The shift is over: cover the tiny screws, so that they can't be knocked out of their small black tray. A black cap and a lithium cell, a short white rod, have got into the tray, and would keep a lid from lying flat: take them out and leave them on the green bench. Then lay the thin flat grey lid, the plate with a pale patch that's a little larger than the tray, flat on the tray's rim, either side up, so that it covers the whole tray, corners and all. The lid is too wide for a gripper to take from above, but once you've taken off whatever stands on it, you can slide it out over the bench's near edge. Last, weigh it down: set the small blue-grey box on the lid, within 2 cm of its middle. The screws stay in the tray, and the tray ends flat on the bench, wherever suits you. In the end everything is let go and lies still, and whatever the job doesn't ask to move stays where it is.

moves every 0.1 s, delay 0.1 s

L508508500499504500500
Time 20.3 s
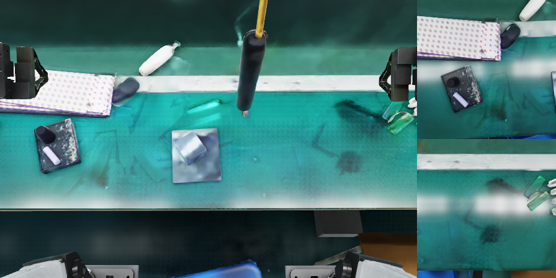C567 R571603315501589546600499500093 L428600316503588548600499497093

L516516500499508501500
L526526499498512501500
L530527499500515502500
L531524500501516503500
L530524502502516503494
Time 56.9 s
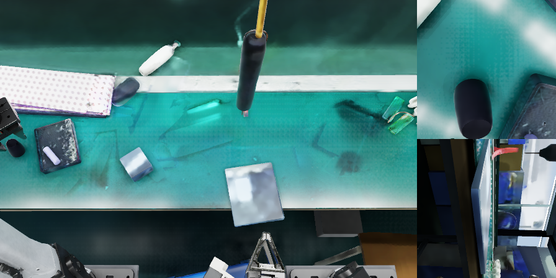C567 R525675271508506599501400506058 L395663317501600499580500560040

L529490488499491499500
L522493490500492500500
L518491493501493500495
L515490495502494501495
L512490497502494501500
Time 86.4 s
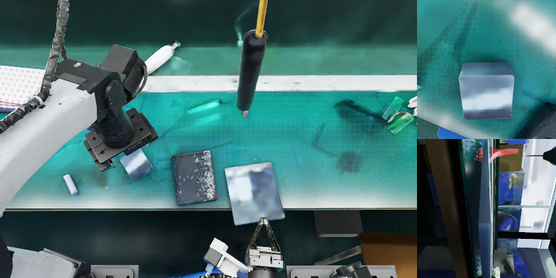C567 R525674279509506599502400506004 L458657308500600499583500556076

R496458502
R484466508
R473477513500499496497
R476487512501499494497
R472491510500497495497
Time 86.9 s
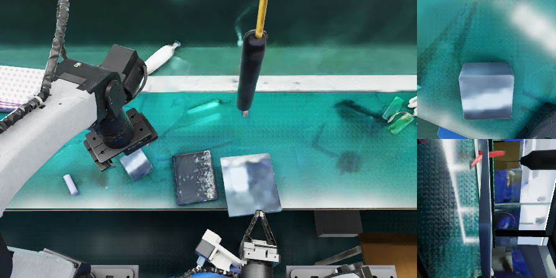C567 R521665282512507599505400507004 L458657308500600499583500556076

R473492509500496495497
R473493509500496496497
R477494508500497496497
R481495506500497496497
R483495505500497497497
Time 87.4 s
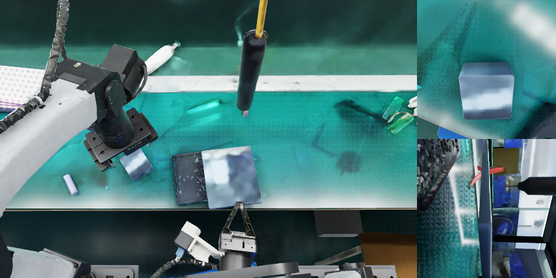C567 R512664285510507599502400507004 L458657308500600499583500556076

R485496505500498498497
R486497504
R487497504
R487498503
R488498504
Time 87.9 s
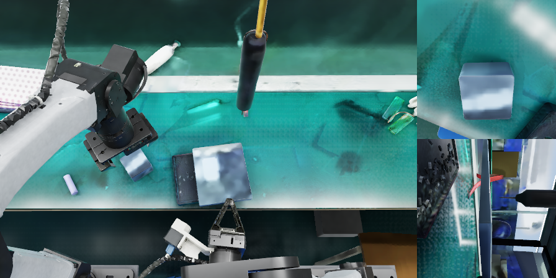C567 R508663287510507599500400507004 L458658308500600499583500556076

R490499502
R492499501
R494500501
R495500501
R495500500
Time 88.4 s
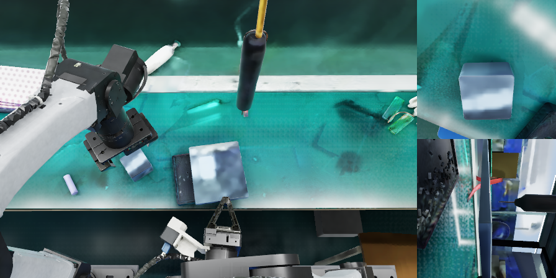C567 R506663287510507599499400507004 L458658308500600499583500556076

R495500500
R496499500
R497499500
hold
hold
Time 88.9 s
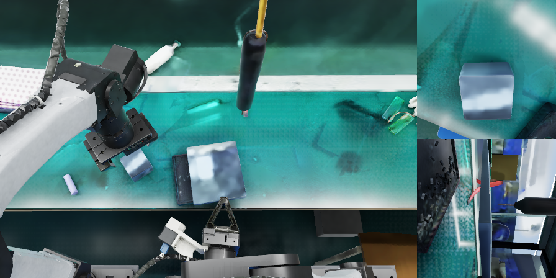C567 R505663287509507599499400507004 L458658308500600499583500556076

hold
hold
R491500500500499501497
R482502501
R476504501
R477506501
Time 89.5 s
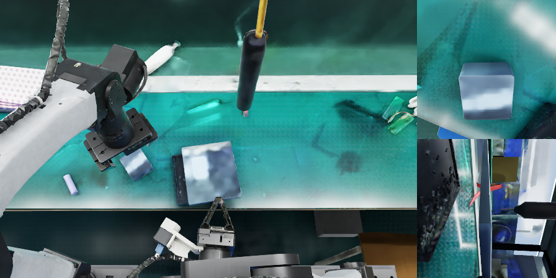C567 R501663287508507599502400507004 L458658308500600499583500556076

R484508501501499496497
R489507501501499495497
R494507501501499495497
R497507501500499495497
R499509501500500495497
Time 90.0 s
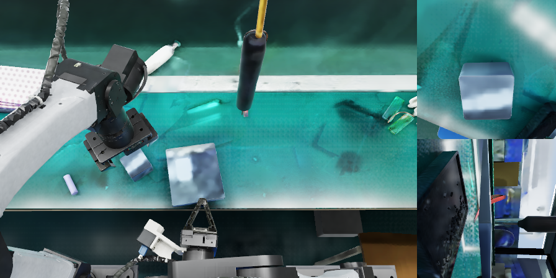C567 R495665287507507600503400507004 L458658308500600499583500556076

R498511501500500496497
R498513501
R499511501
R500508501
R500506501
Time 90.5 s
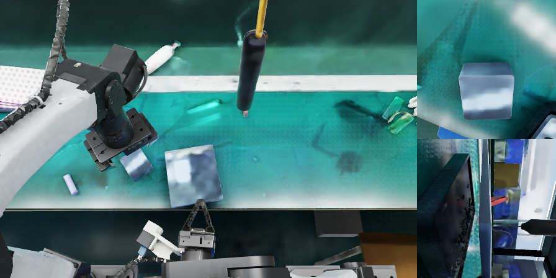C567 R494668287507507600501400507004 L458658308500600499583500556076

R500505501
R500505501
R501504501
R501504501
hold
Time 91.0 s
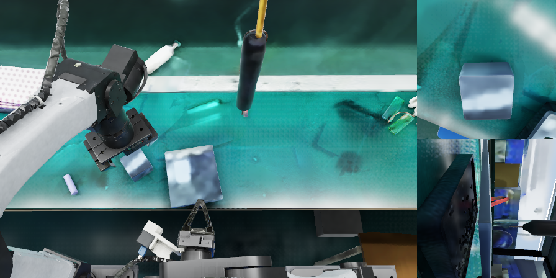C567 R494669287507507600500400507004 L458658308500600499583500556076

hold
hold
R500502500
R500504500
R500506500500500500508
R500507500
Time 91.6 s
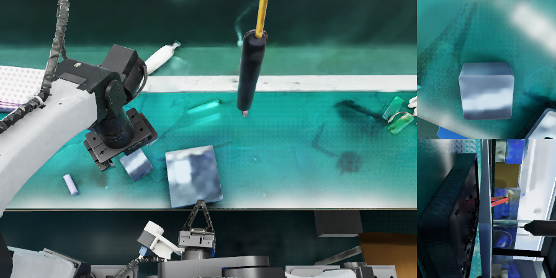C567 R494670287507507600499400507004 L458658308500600499583500556076

R500506500500500501514
R500505500500500501505
R500504500500500501505
R500505499
R500505499500500501509
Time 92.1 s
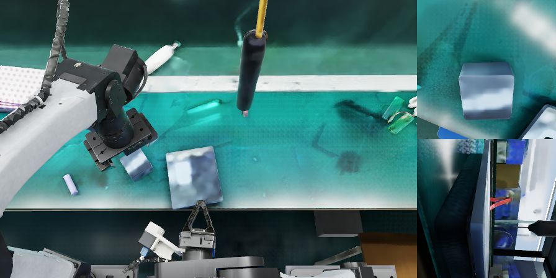C567 R494672287506506600499400507012 L458658308500600499583500556076

R500505500500500501507
R500504499
R500503499
R501502499
hold
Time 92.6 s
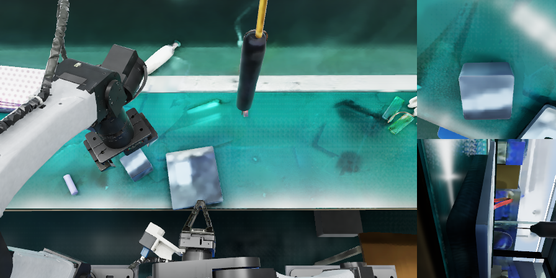C567 R494673287506506600499400506019 L458658308500600499583500556076

hold
hold
R501501495499499501500 L500512499
R502501492499498501500 L500523499
R503500493 L500523498
R503499490499497499500 L500526497
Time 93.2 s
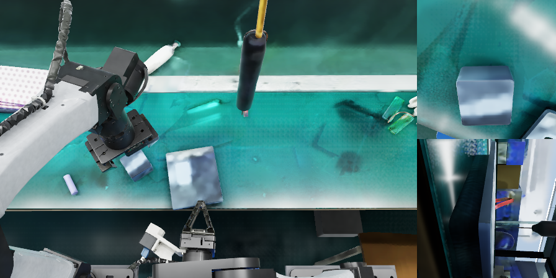C567 R494673287505506600500400506019 L458660308500600499583500556076

R502499490 L501523499
R503499490499497500500 L500524498501499500500
R503498491 L500523498
R504498493 L501518499
R502497492499498501500 L501514500
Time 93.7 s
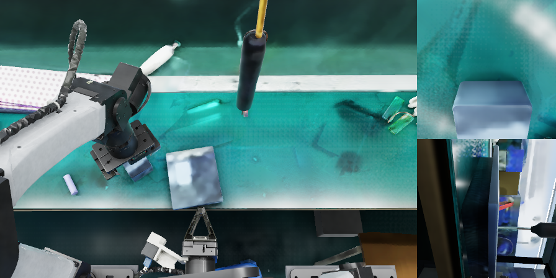C567 R494674284501506600499400506019 L458668307500600498582501557076

R502497490 L501512500
R502497489499497500500 L500512499
R501497489499497500500 L500512498
R502497489499497499500 L500512497
R502497491 L500510497
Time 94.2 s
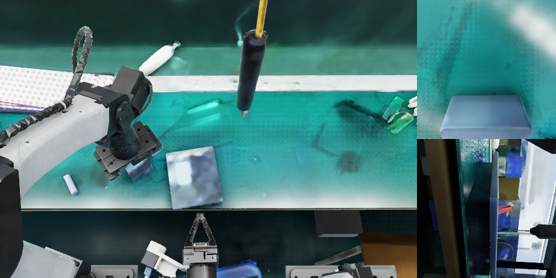C567 R493674281496506600499400506019 L458672308501600500582500557076

R502496494 L500508496
R504496497 L499506496
R504496498 L499505495
R504496498 L499505494
R504496498 L499505494
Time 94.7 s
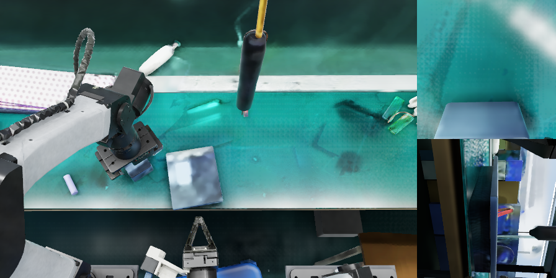C567 R493674279494506600500400506019 L458673309501600500582499557076

R504496498 L499504495
R502496499 L499502498
R501496499
R500498500
hold
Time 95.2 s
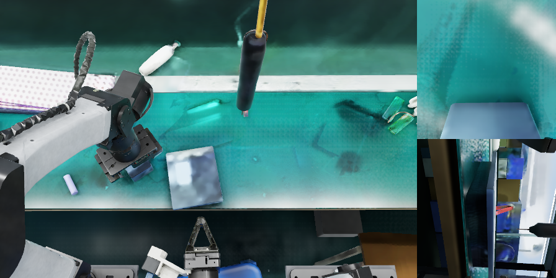C567 R494673279495507600500400507019 L458674307500600499582500557076

hold
L500500500500500500460
L500500500500500501460
L500500500500500500460
L499500499500500501460
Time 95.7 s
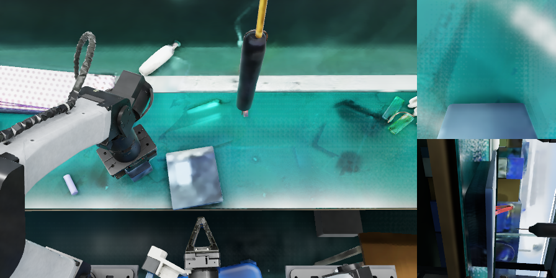C567 R494673279495507600499400507019 L458674307500600499582500557050

L499500499500500501460
L499500499500500501460
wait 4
L499488500
L499477499
L511463497
L524451497
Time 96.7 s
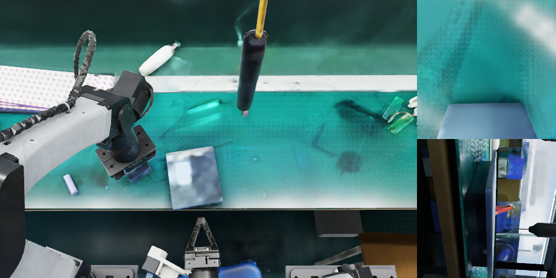C567 R494673279495507600499400507019 L457672306498600497582503557050

L538459494502500498490
L541473489
L541487485499497499490
L527492490499496499490
L530493494500495498490
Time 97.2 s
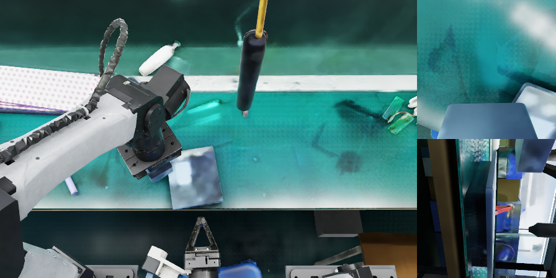C567 R494673279495507600499400507019 L472663303498600499584502553050

L532494495500496498490
L537493495500497498490
L535493495500497497490
L526498497500496497490
L519502497500496498490
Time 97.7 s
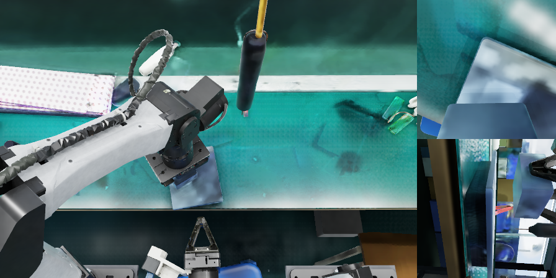C567 R494673279495507600499400507019 L483663300497600499584503555050

L516505498500497498490
L516505500501498497490
L513502502501498496490
L510503503501499497490
L507505503
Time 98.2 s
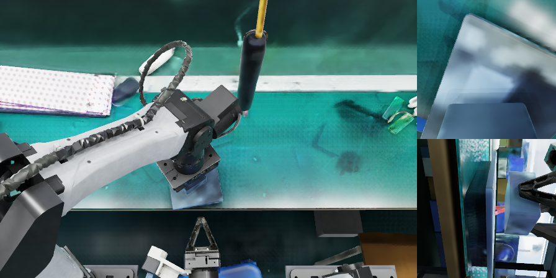C567 R494673279495507600499400507019 L488665299497600499582503557050

L506507502
L506508502
L506505502
L505502502
L505500502
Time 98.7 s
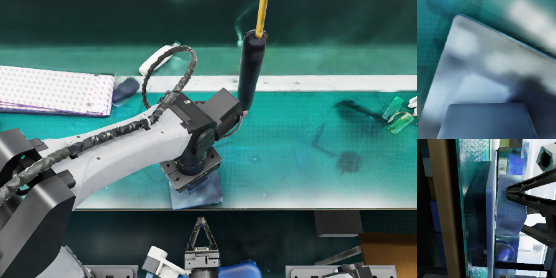C567 R494673279495507600499400507019 L488668299497600499582503557050

L504499501
L504499501
L504499501
L504499501
L503499500
L502499499
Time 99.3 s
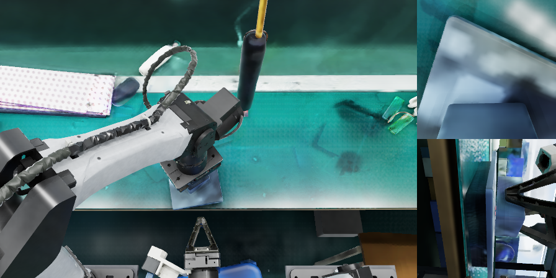C567 R494673279495507600499400507019 L489668300498600500582502557050

L502499499
hold
L501499499499500499523
L501499500500500499523
L500499500500500499521
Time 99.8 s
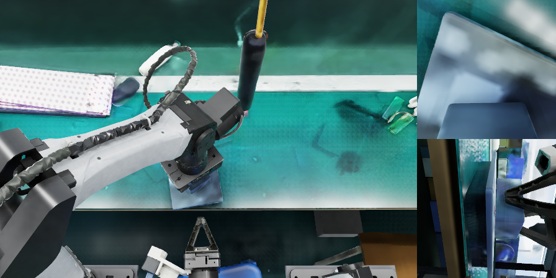C567 R494673279495507600499400507019 L489668299499600499582501557061

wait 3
L501489502
L502478503
L498458503
L492441502
L484443498
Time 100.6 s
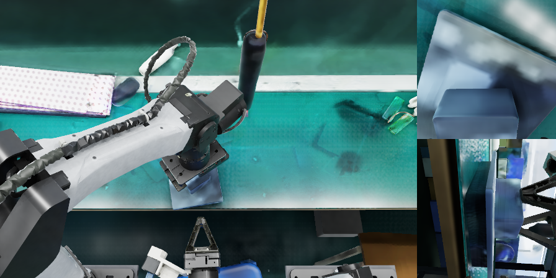C567 R494673279495507600499400507019 L491662301501600500582500557071

L477452495
L478474493496501504500
L484488493496501504500
L491495495497502503500
L495496497
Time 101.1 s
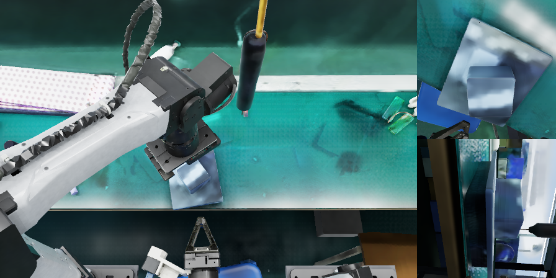C567 R494673279495507600499400507019 L487649301500600500582500558071

L497496499
L498496500
L498496500
L499497501
L499498500
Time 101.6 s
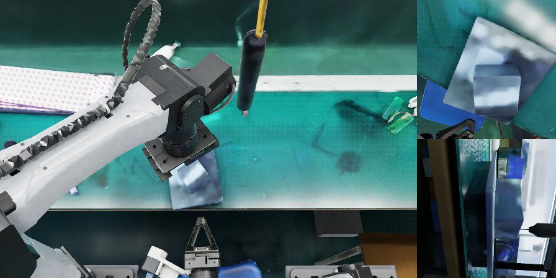C567 R494673279495507600499400507019 L486648300499600499582501557071

hold
hold
hold
hold
hold
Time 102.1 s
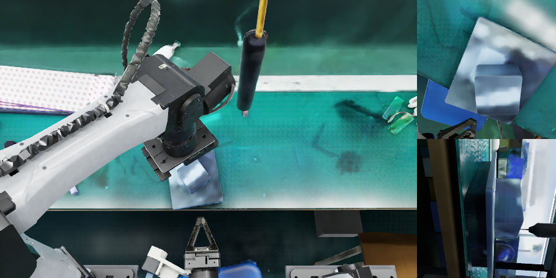C567 R494673279495507600499400507019 L485648300499600498583502556071

hold
hold
hold
hold
hold
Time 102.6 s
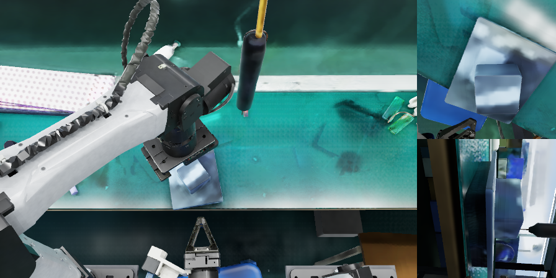C567 R494673279495507600499400507019 L485648300499600499583501556071

hold
hold
hold
hold
hold
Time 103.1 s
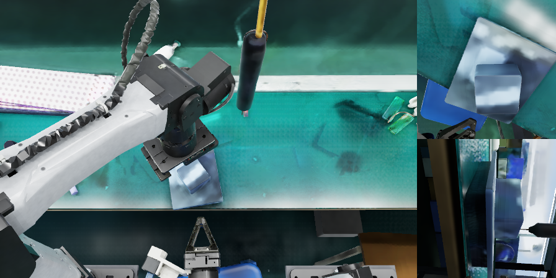C567 R494673279495507600499400507019 L485648300499600499583501556071

done
